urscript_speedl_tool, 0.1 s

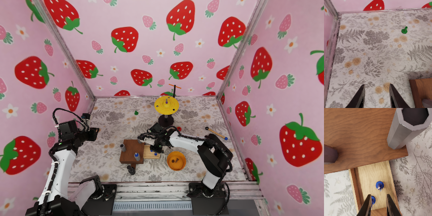R -68 821 356, -46 88 11, 24 1 97, 24. L -407 693 409, 6 66 75, 100 0 -8, 37. Camera 898, -1 77 64, 100 1 0

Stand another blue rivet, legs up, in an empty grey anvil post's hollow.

speedl(in_tool([-0.003, -0.003, -0.001, 0.00, 0.00, 0.00]), a=5) # right
rq_move(190) # right
speedl(in_tool([0.000, 0.000, 0.000, 0.00, 0.00, 0.00]), a=5) # left
rq_move(152) # left
